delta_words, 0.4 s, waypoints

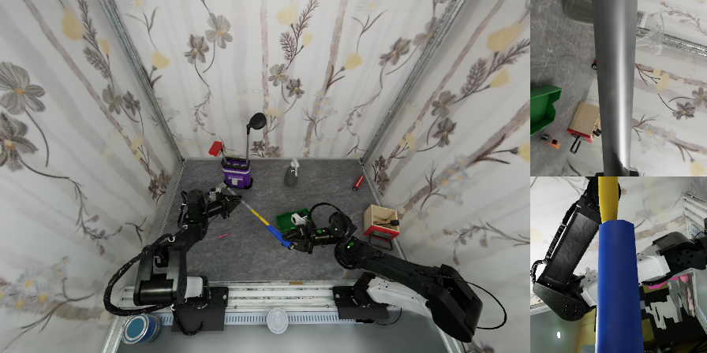R 77 648 249, -100 2 -9, 4 97 -26, 24. L -102 704 447, 83 18 53, 2 -96 28, 11. Camera 897, 1 78 63, 100 -1 0

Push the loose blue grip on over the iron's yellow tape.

R left 2 up 2 away 6 tipaway 1 cw 1 close 24 L right 6 up 1 near 5 cw 2 tipright 1 close 11
